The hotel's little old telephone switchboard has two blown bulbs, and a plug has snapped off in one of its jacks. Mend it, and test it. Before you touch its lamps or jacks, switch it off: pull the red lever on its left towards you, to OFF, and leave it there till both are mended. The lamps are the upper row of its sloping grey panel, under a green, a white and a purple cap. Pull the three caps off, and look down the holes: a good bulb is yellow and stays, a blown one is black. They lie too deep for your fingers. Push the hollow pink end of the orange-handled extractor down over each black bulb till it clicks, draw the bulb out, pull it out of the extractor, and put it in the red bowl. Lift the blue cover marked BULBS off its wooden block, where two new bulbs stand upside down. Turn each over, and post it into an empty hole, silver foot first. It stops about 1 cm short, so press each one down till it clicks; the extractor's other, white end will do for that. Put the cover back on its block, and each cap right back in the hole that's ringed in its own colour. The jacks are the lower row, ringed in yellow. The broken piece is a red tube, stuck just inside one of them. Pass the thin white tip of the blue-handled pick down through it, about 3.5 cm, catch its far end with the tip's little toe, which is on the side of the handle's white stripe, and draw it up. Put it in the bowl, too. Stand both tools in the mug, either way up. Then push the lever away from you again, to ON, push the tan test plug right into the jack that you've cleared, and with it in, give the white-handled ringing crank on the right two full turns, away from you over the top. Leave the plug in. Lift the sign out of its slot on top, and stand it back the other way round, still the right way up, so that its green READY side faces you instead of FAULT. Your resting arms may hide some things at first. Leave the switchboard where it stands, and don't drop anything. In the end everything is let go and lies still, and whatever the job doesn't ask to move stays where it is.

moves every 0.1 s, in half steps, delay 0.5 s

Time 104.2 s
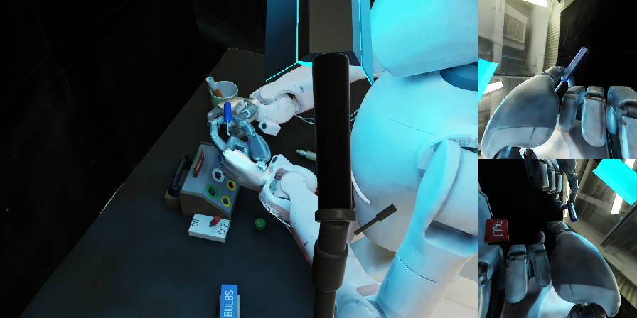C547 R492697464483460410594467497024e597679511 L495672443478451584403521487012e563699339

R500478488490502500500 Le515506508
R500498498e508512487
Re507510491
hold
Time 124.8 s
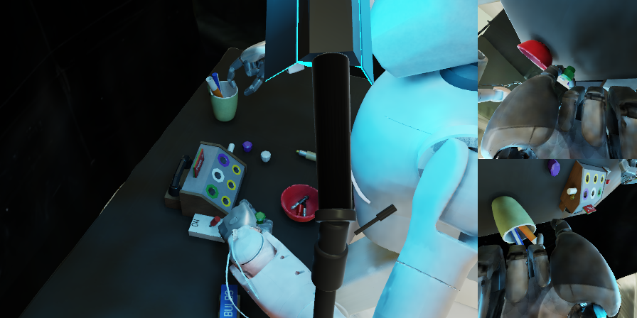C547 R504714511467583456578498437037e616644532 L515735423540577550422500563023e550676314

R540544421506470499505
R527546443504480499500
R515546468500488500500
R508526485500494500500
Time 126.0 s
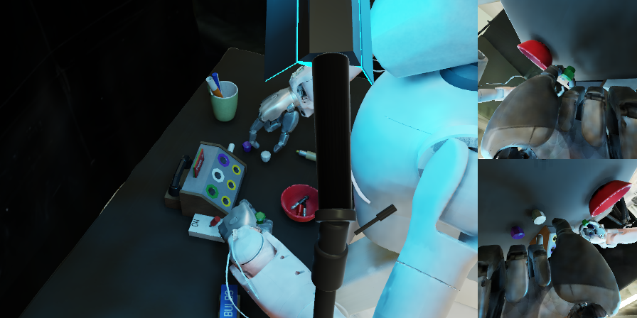C547 R519734481487587453596499471041e611650530 L515735423540577550422500563023e550676314

R502530498 L440456535520484552490
R500516498502498500468 L440456535520484552490
R500504498502498500468 L440458535521484550490
R500500500500500500490 L451482527515490533490
R500500502500500500491 L465504517508496515490
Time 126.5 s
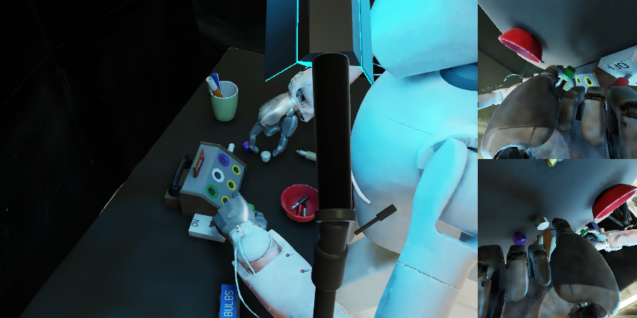C547 R519740481486587453596500471041e609652530 L505729428513578561421471554023e550678315

R500476502500500500491 L482504509503498507490
R500450500500500500491 L495500503
R500468502
R500494502
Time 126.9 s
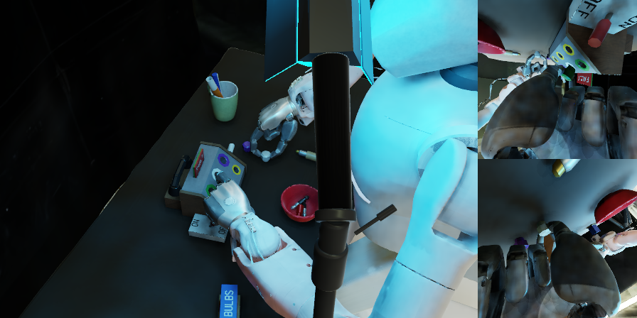C547 R519742481487587453596500472022e608652529 L492722435481568571431439540023e551682320

hold
hold
L497504504
L493508505
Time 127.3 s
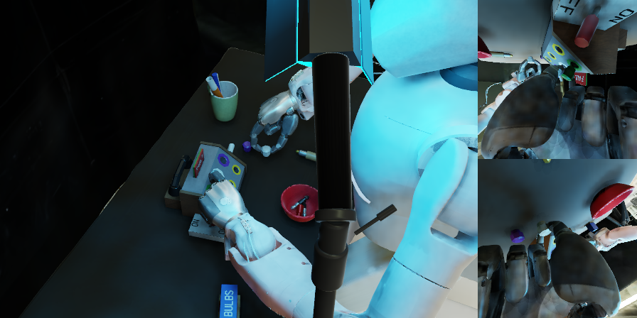C547 R519736481486587453596500472022e610651530 L490723436478567571432437538023e550684323

L491510505
L491510503
L491510503e483492506
L491512503e481490507
L494506501
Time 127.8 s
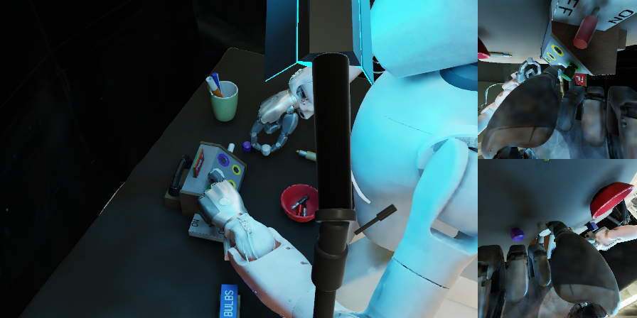C547 R519736481486587453596500472022e610650530 L489723436478566571433437538023e550684323

hold
R482488475510482514490 L500500500500500498520
R461476450520464527490 L500502500500500498520
R454472442521460532490 L500502500498500500512
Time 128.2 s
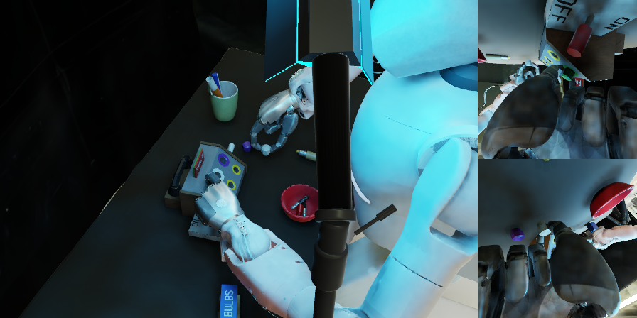C547 R519736481486587453596500472022e610650530 L487726437478566572433437538023e548684325

R456472443520460531490
R456472443520460529490 L513482496
R456472443522460530490 L528464490e497472467
R456472443521460532490 L522478475494494487500e496464463
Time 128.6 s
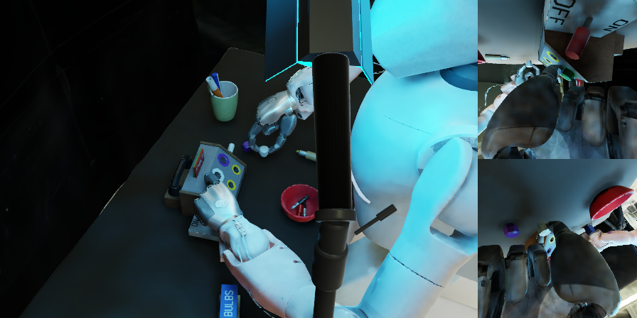C547 R515733475483589458598512486022e606650529 L487726437479566572432437538037e547684325

R456472443521460532490 L509494465489488476500
R456474443521460532490 L499508455485484465500
R456474443522460530490 L492518448480482459500
R463492464515474519490 L492520446480482459500
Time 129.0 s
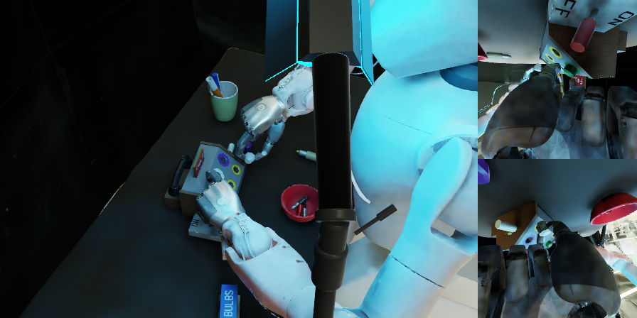C547 R505727463474591467592534520022e595650526 L491722436479567571432437539038e547681322

R470512485507488509490 L490518448480482457500
R485512494501496504490 L490518448480482457500
R499502496 L490518448482480459500
L494510471489490478500
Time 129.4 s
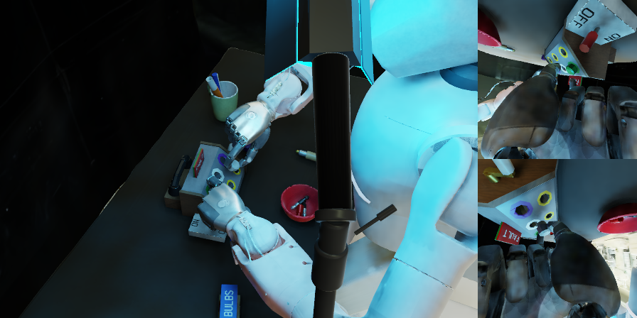C547 R496721450462588472571547552022e585650520 L491723427490578561415462535038e547675315

L499500494
hold
Le506508501
Le506508501
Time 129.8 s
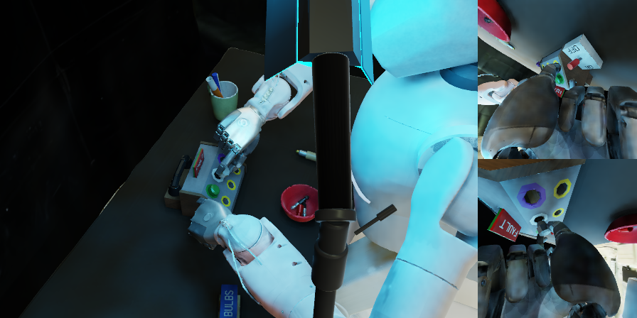C547 R492723448460587472566549557022e580650517 L489728416510586549403498525038e547670312

hold
hold
hold
R496502501500498502490
